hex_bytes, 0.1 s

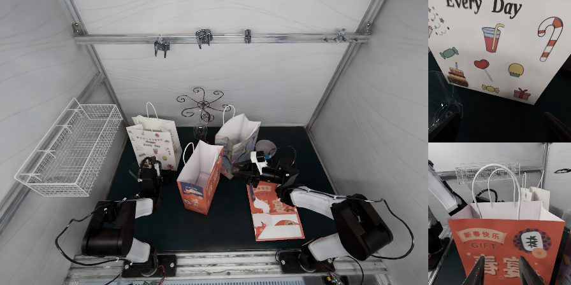R 89 636 407, -99 -4 16, 16 7 98, 38. L -264 798 501, -12 44 89, 99 -1 13, 94. Camera 890, 0 76 65, 100 -1 0

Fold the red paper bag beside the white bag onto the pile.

8127F282D81B8127EB97A800800800800800800000
